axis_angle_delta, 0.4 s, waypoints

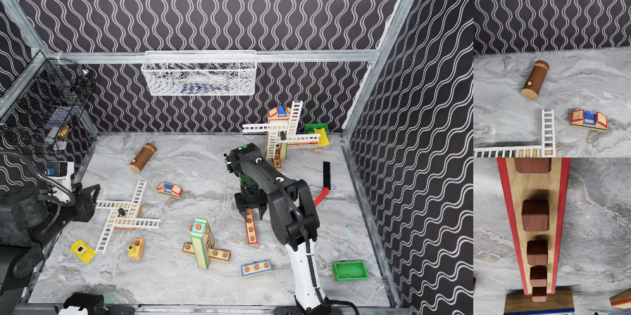R 292 -152 86, -37 -11 -92, 16 -99 6, 45. L 251 280 338, 90 -9 -43, -9 -100 1, 45. Camera -101 -108 914, 62 1 -79, 1 -100 -1

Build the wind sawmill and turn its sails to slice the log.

right position: 2.8 1.3 -1.3; rotation: 0.54 -0.83 -0.14 8.0; gripper: 4.6
left position: 0.0 0.0 0.0; gripper: 4.6
